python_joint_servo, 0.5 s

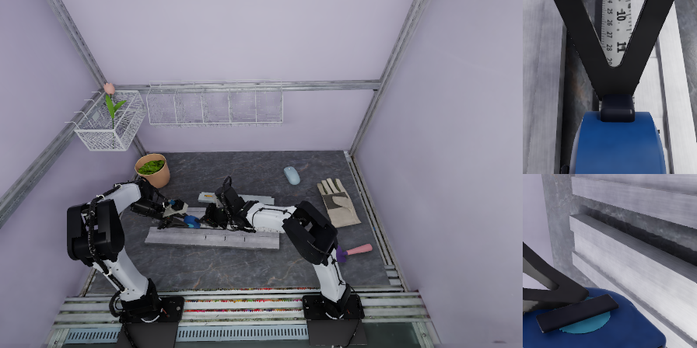R joints 51 116 76 2 -29 69, 277 164 110, 6 85 -53, -4 -53 -85, 0. L joints 11 104 67 -70 49 113, 281 224 100, -5 -78 -62, -100 7 -1, 28. Camera -123 -58 877, 63 -1 -77, -1 -100 0
right.servo_j([0.886, 2.026, 1.326, 0.042, -0.512, 1.200])
right.gripper.move(0.000)
left.servo_j([0.183, 1.814, 1.170, -1.216, 0.857, 1.977])
left.gripper.move(0.028)

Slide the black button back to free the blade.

right.servo_j([0.903, 2.037, 1.438, -0.064, -0.508, 1.203])
left.servo_j([0.186, 1.818, 1.169, -1.213, 0.853, 1.975])
left.gripper.move(0.000)
